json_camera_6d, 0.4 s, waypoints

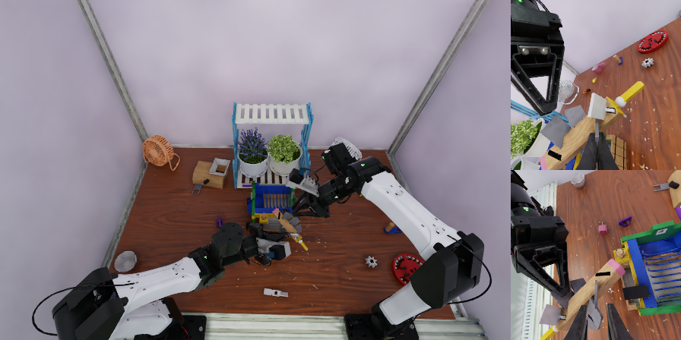R 117 117 735, -74 49 46, 12 -57 81, 19. L 80 186 727, 90 -18 40, 18 98 4, 3. Camera 882, 0 -63 -77
{"right": {"position": [0.117, 0.117, 0.735], "rotation": [-0.665, -0.654, -0.361, 0.123, -0.573, 0.810], "gripper": 0.019}, "left": {"position": [0.080, 0.186, 0.727], "rotation": [0.402, -0.035, -0.915, 0.176, 0.984, 0.040], "gripper": 0.003}}

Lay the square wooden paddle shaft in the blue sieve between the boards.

{"right": {"position": [0.101, 0.129, 0.744], "rotation": [-0.654, -0.667, -0.357, 0.143, -0.572, 0.808], "gripper": 0.020}, "left": {"position": [0.080, 0.186, 0.727], "rotation": [0.402, -0.035, -0.915, 0.176, 0.984, 0.040], "gripper": 0.000}}
